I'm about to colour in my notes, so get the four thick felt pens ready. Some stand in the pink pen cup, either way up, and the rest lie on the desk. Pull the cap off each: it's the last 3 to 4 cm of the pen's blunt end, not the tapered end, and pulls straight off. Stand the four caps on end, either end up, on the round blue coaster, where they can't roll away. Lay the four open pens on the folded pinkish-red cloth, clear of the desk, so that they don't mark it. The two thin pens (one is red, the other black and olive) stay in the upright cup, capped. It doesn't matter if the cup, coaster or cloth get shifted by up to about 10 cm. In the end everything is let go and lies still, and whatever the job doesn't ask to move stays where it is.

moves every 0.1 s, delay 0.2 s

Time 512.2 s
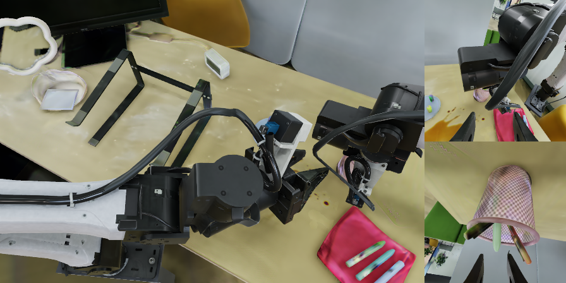C561 R585640323538582543415513550024 L541602297585521548553470421041

R509516507495502500500
R505512502496501501500
R503512500496500501500
R502511499497499502500
R503511500497500502500
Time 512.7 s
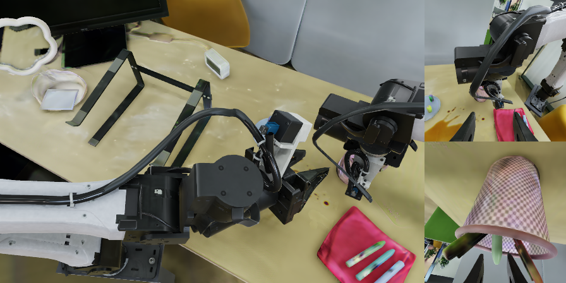C561 R589645328540582540416515553024 L541602297585521548553470421041

R504509499497500501500
R502507499
R502507499
R501505499
R501505499
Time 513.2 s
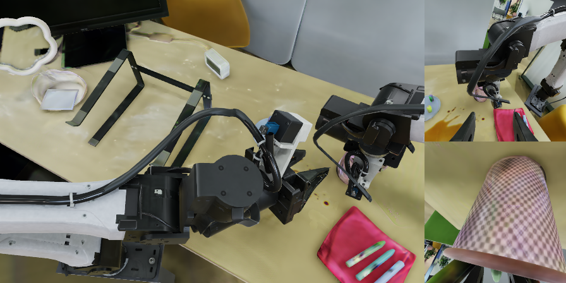C561 R590649329540582540416515553024 L541602297585521548553470421041

R501506499
R501505499
R501503498
R499501498
R499501497
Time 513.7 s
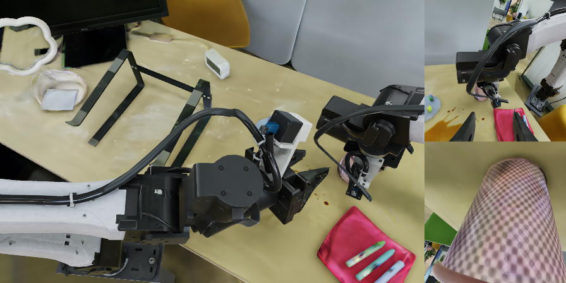C561 R591651330540583540416515552024 L541602297585521548553470421041

R499501497
R499501497
R499501497
R499500498
hold
hold
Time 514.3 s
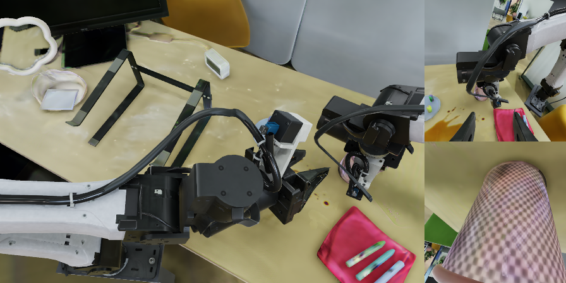C561 R591651329540583539416516552024 L541602297585521548553470421041

hold
hold
hold
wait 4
R499499500501500500475
R500499500501500500475
